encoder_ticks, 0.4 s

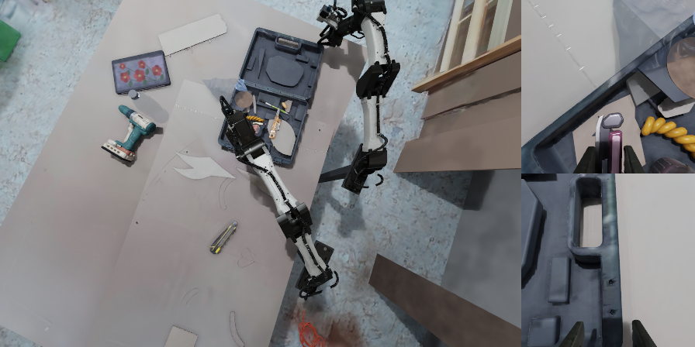R joints -58 166 166 -74 -39 -59, 399 -659 58, 64 16 -75, 15 -99 -8, 37. L joints -35 150 137 -36 -4 -4, 551 -139 88, 58 -33 -74, -49 -87 0, 21. Camera 337 56 938, 4 -8 -100, -90 -45 0
1392,3931,3935,1200,1609,1380,37,1651,3752,3612,1643,2007,2002,21

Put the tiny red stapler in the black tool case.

1392,3931,3935,1200,1609,1380,36,1642,3766,3637,1629,2012,2005,0
